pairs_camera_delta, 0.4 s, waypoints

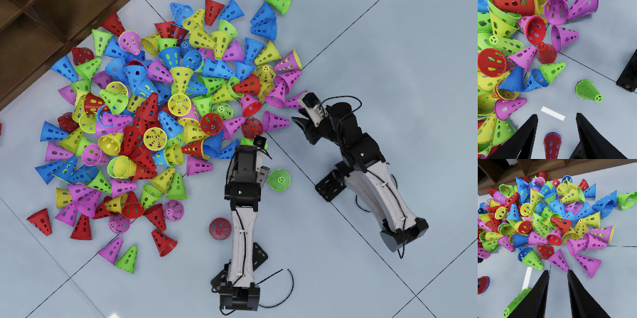R 173 -125 1309, -66 -38 65, 66 -71 25, 30. L 34 24 1326, 12 -25 96, 94 34 -3, 57. Camera 1499, 0 -5 -100

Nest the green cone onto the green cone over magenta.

done
